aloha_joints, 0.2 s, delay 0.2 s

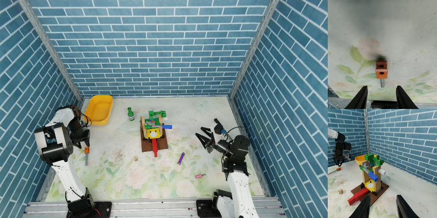R joints -15 48 23 19 -62 -7, 274 -225 257, 68 73 -5, 73 -68 3, 40. L joints 17 122 95 -81 -2 5, 315 408 57, -30 -6 -95, 20 -98 0, 43. Camera -126 -45 914, 64 -1 -77, -2 -100 0
[0.302, 2.132, 1.659, -1.410, -0.031, 0.090, 0.47, -0.258, 0.830, 0.410, 0.337, -1.080, -0.114, 0.43]

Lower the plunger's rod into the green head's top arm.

[0.302, 2.132, 1.657, -1.420, -0.033, 0.089, 0.46, -0.268, 0.806, 0.422, 0.269, -1.057, -0.088, 0.44]
